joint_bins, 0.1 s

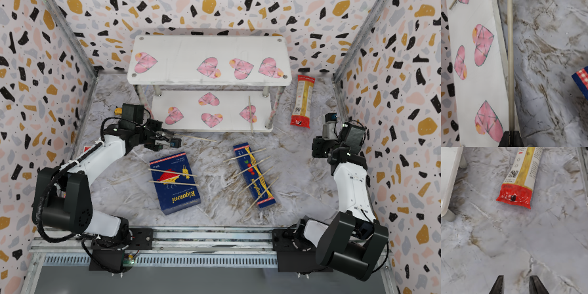R joints -20 67 41 -23 -15 -16, 316 -372 148, 70 2 -72, 2 -100 0, 23. L joints -11 85 51 -17 27 91, 352 158 130, 46 -55 -70, -76 16 -63, 4. Camera -125 -13 946, 46 -1 -89, 0 -100 1

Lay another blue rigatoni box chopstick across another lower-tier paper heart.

128 128 128 128 128 128 64 121 138 135 129 122 114 0
